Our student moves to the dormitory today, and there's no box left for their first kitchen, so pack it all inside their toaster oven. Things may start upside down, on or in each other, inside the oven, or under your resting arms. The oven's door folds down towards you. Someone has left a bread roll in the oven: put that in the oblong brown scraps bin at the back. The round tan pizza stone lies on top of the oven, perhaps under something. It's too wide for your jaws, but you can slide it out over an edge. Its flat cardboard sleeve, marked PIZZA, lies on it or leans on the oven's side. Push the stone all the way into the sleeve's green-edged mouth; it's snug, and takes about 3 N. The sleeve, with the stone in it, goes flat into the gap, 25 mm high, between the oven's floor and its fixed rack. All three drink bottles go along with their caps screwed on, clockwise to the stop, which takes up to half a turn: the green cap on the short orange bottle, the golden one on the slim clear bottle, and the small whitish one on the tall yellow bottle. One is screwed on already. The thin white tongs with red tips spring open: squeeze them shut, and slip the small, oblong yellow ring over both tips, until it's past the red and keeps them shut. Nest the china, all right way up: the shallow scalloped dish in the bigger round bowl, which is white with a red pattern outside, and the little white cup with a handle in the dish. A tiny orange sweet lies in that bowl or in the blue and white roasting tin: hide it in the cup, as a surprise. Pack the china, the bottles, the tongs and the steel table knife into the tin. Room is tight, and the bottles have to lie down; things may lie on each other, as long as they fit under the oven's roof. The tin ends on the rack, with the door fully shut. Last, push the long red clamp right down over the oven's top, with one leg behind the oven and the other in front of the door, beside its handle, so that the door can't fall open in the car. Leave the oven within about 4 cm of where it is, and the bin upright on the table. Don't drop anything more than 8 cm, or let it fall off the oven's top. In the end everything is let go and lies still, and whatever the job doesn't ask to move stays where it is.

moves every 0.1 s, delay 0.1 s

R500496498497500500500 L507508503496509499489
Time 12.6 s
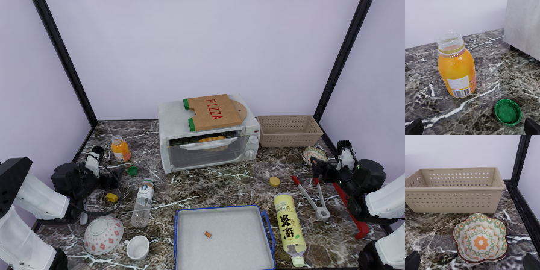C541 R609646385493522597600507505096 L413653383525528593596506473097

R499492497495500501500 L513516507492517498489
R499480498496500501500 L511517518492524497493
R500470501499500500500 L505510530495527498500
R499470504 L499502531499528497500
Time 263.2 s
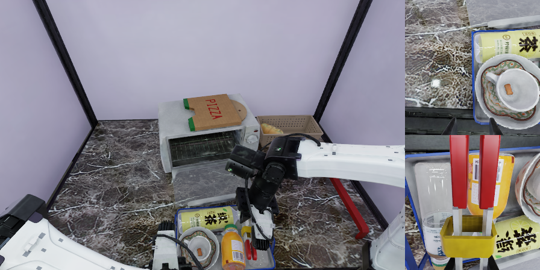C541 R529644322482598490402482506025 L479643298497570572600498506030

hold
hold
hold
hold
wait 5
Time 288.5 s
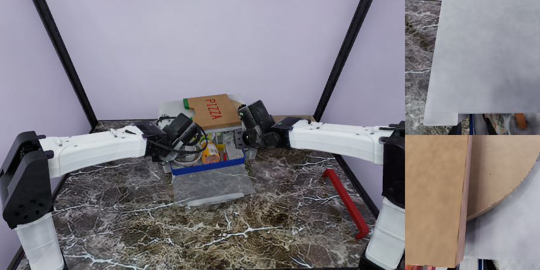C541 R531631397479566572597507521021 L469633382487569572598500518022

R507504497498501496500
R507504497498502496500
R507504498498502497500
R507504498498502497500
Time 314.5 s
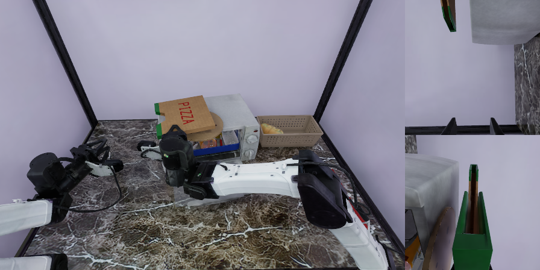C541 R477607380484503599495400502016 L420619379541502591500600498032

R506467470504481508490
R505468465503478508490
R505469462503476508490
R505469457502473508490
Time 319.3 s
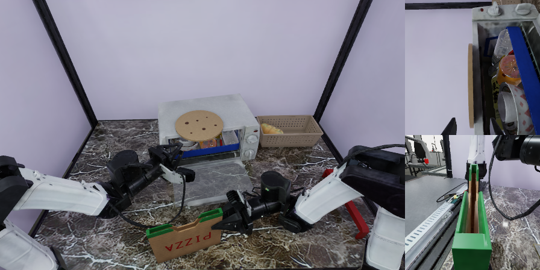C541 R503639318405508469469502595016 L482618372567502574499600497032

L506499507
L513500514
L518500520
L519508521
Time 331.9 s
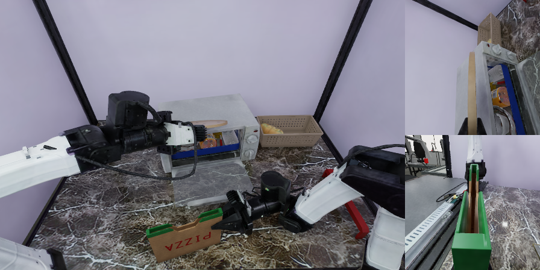C541 R503639318405508469469501595016 L492591359572538558507579439007

L486485446466494494494
L483484448466493495494
L478485451466491496494
L475486452466490498494
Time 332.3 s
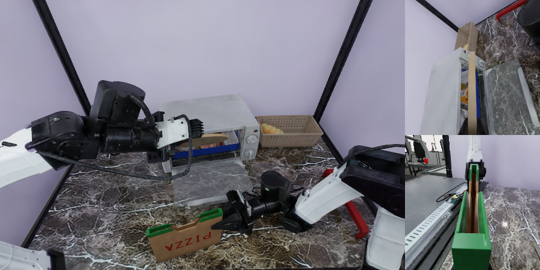C541 R503639318405508469469501595016 L489586343572552547514555418007

L477488451466490500494
L479489449466490502494
L486492449468491503494
L493498451469492504494
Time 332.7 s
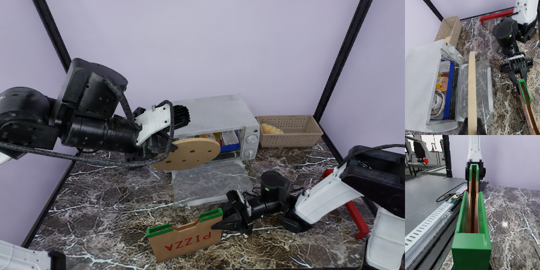C541 R503639318405508469469501595016 L484577328570562535522529407007

L496504459473493505494
L497505466476493505494
L501500476482494502494
L505494481487496498494
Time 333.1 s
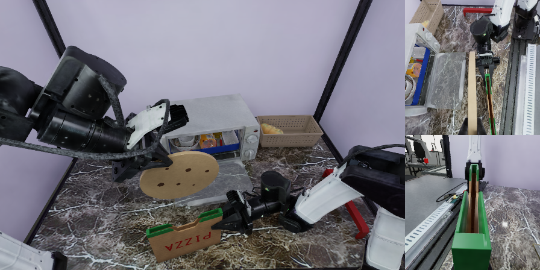C541 R503639318405508469469501595016 L483577317566571524527507404007

L506502488492497498494
L505512492495499498494
L504520496
L503524497498501500494
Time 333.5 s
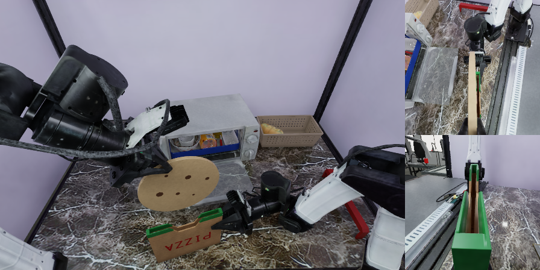C541 R503639318405508469469501595016 L483580314564573521531501405007

L505517498
L507512499500501497494
L508507500501501497494
L508502500501501497494
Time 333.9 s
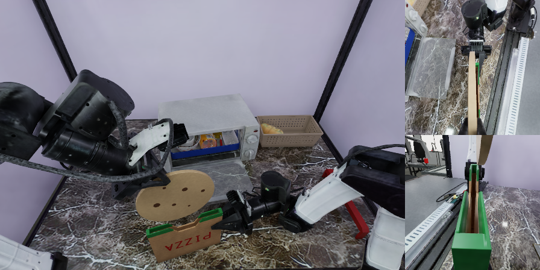C541 R503639318405508469469501595016 L482586314563575520531500405007

L508499500501501496494
L507499500501501496494
L507500499501501497494
L506500499501501497494
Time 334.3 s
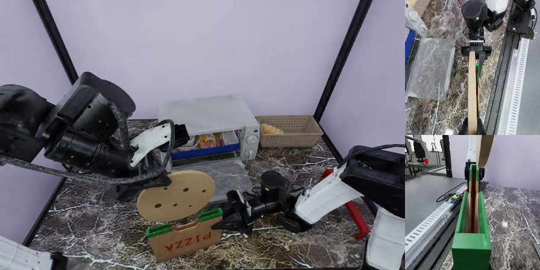C541 R503639318405508469469501595016 L482586314564574521531500405007

L505499499
L504499499
L502498500
hold
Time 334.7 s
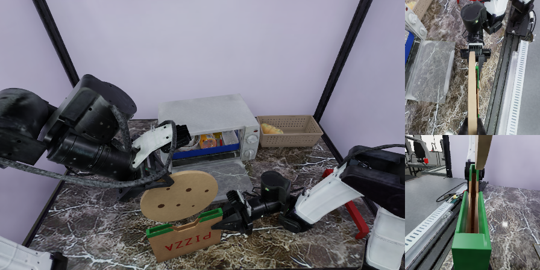C541 R503639318405508469469501595016 L484586314565573521530500405007

hold
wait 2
L501504497500502501494
L503507495
L503507495
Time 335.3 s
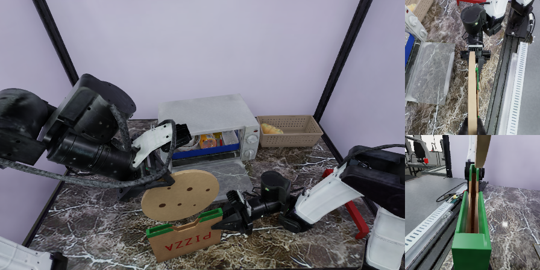C541 R503639318405508469469501595016 L484586313565573521530500405007

L503504497
L502504500
L501506501
L501506500
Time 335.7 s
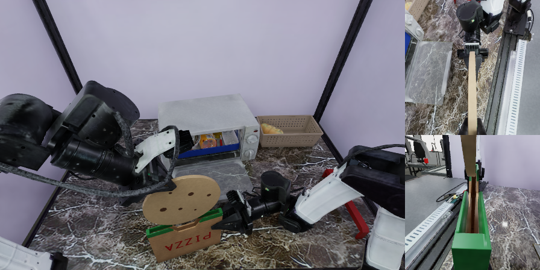C541 R503639318405508469469501595016 L484588312565573520529500404007

L501503501
L502499501
L502498501
hold
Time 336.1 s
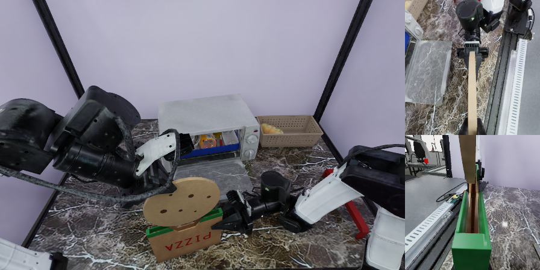C541 R503639318405508469469501595016 L485589312565573520529500404007

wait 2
L500504501
L500508501
L500511501
L500512501
L500511501
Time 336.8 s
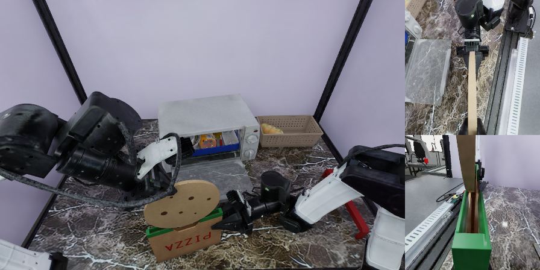C541 R503639318405508469469502595016 L484591312566573520529500404007

L501514501
L502518501
L503521501
L502518501
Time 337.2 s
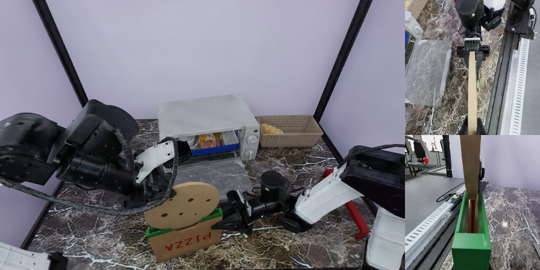C541 R503639318405508469469501595016 L484596312565573520529501404007

L502513501
L502515501499500501494
L503519501498500504494
L505528501497500508494
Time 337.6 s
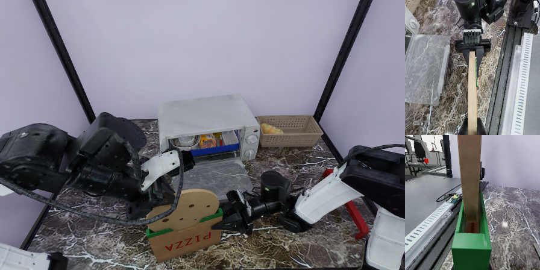C541 R503639318405508469469501595016 L484600312564574520529501404007

L506537501496501511494
L506546501495501514494
L504550501495501515494
L503549499494501515494
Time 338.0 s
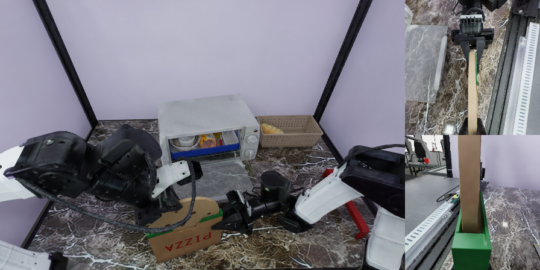C541 R503639318405508469469501595016 L486610313557580518529501404007

L501550498494501516494
L500549498494502515494
L498545497495502514494
L497538497495502511494
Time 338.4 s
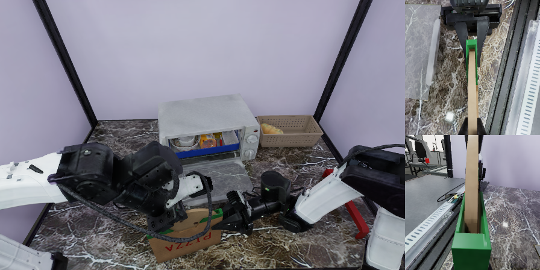C541 R503639318405508468468501595016 L488621313548586516530501405007

L496527497496502509494
L495529497496502509494
L494530496496502509494
L494532496496502509494
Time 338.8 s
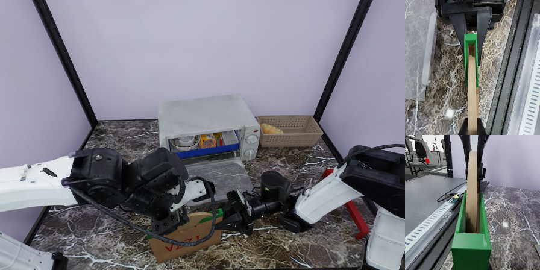C541 R503639318405508468468501595016 L488624314547587516530501405007

L494532496496502509494
L494528496496502508494
L494527496496502508494
L493526496496502508494
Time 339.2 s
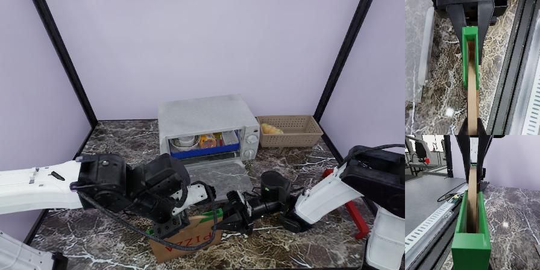C541 R503639318405508468468501595016 L488628314546587515530501405007

L493526496497502508494
L493524496497502508494
L493521496497502507494
L493517497497502507494
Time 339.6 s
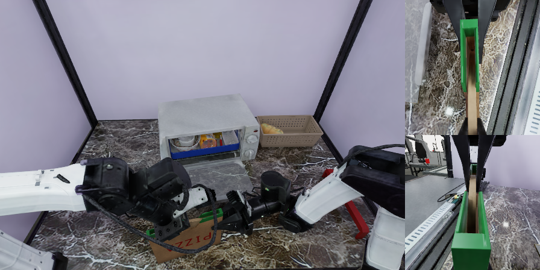C541 R503639318405508468469502595016 L488631314546588515530501405007

L493516497497502507494
L493515497497502506494
L493515496497502506494
L494513496497502506494
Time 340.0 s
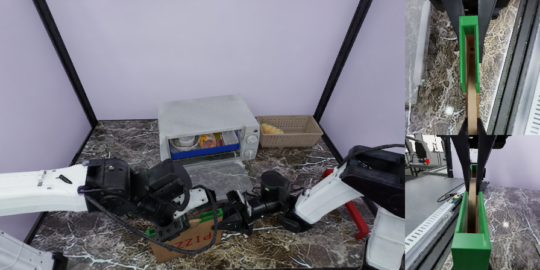C541 R503639318405508469469502595016 L488631314545588515530501405007

L494512495497502506494
L494512495497502506494
L494512495497502506494
L494512496497502506494
L494512496497502506494
L494512495497502506494
L494512495498502506494
L494512495498502506494
L493512496498501506494
L493512497498501506494
L493512497498501506528
L493512497498501506528
L493511497498501505523
